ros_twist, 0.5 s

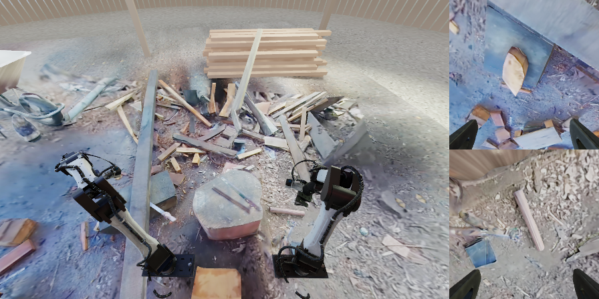R 337 -374 237, 11 21 -97, 90 -45 0, 94. L 301 652 388, 4 16 -99, -70 -70 -14, 94. Camera -107 22 1157, 66 2 -75, 1 -100 -2

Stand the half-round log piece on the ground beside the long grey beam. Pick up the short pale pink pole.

right_twist: {linear: {x: 0.014, y: -0.015, z: -0.100}, angular: {x: -0.04, y: 0.05, z: 0.27}}
right_gripper: {position: 0.094}
left_twist: {linear: {x: 0.005, y: 0.087, z: -0.062}, angular: {x: 0.08, y: 0.14, z: -0.20}}
left_gripper: {position: 0.094}
